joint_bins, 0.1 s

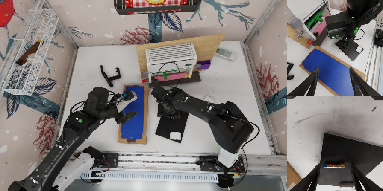R joints 46 111 74 -54 0 51, 240 -57 18, -2 0 -100, -9 -100 0, 71. L joints -25 56 48 -37 26 23, 224 116 199, 39 -66 -64, -86 -50 0, 71. Camera 0 5 853, 39 8 -92, 3 -100 -8

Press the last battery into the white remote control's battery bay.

128 128 127 128 128 128 194 128 128 128 128 128 128 196
